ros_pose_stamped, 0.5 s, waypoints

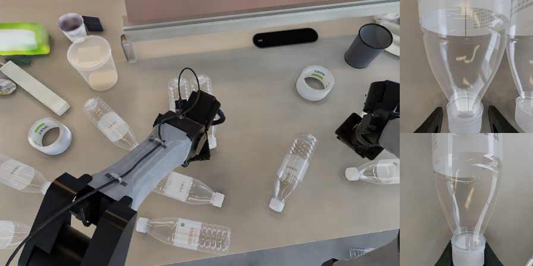R 323 -428 22, 23 -33 -91, -81 -59 1, 30. L 354 9 19, 24 1 -97, 1 -100 -1, 56. Camera 101 10 700, 40 -6 -91, -14 -99 0
right_pose: {position: {x: 0.3232, y: -0.4283, z: 0.0218}, orientation: {x: 0.873, y: -0.442, z: 0.182, w: 0.097}}
right_gripper: {position: 0.0302}
left_pose: {position: {x: 0.3539, y: 0.0089, z: 0.0186}, orientation: {x: -0.992, y: -0.002, z: -0.122, w: 0.006}}
left_gripper: {position: 0.0555}

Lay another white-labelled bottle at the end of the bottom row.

right_pose: {position: {x: 0.3362, y: -0.3875, z: 0.1206}, orientation: {x: 0.896, y: -0.374, z: 0.221, w: 0.086}}
right_gripper: {position: 0.0153}
left_pose: {position: {x: 0.3623, y: 0.0318, z: 0.1266}, orientation: {x: -0.982, y: -0.115, z: -0.151, w: -0.006}}
